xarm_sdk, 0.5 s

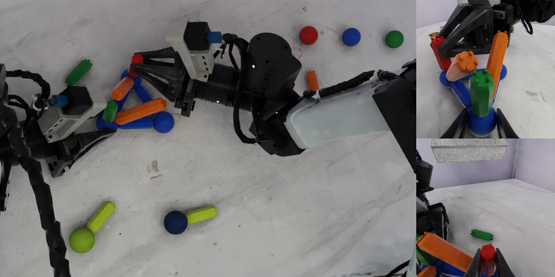R 370 70 69, 33 93 -15, 94 -33 -1, 17. L 296 122 24, 33 -91 -24, -94 -34 1, 33. Camera 3 201 728, 34 -30 -89, -11 -95 27
right.set_servo_cartesian([370.3, 70.4, 69.5, -174.6, -81.4, 65.1])
right.set_gripper_position(150)
left.set_servo_cartesian([296.1, 122.3, 24.4, 178.3, -76.1, -68.5])
left.set_gripper_position(296)

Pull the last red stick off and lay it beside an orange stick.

right.set_servo_cartesian([362.9, 33.4, 85.7, -169.8, -79.7, 60.4])
right.set_gripper_position(0)
left.set_servo_cartesian([301.3, 126.2, 23.5, 180.5, -75.5, -69.2])
left.set_gripper_position(0)
